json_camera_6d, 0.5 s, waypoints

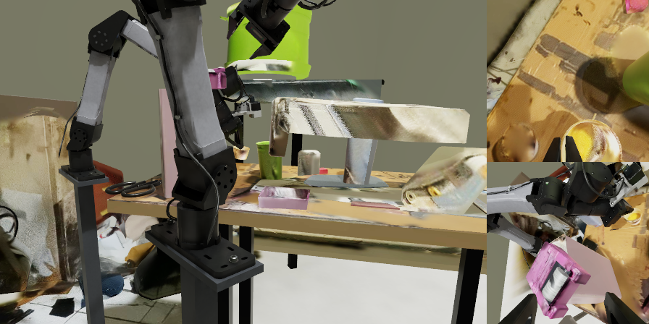R 0 -251 728, -49 31 82, 75 62 22, 60. L -12 -53 1038, 48 78 39, 29 28 -92, 6. Camera 238, 1 -98 -20
{"right": {"position": [0.000, -0.251, 0.728], "rotation": [0.441, -0.721, 0.534, 0.753, 0.621, 0.216], "gripper": 0.060}, "left": {"position": [-0.012, -0.053, 1.038], "rotation": [0.828, -0.554, 0.089, 0.287, 0.281, -0.916], "gripper": 0.006}}

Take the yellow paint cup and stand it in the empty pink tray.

{"right": {"position": [0.030, -0.244, 0.819], "rotation": [0.284, -0.881, 0.378, 0.897, 0.383, 0.220], "gripper": 0.062}, "left": {"position": [-0.004, -0.187, 0.972], "rotation": [0.824, -0.544, -0.157, -0.082, 0.161, -0.984], "gripper": 0.001}}
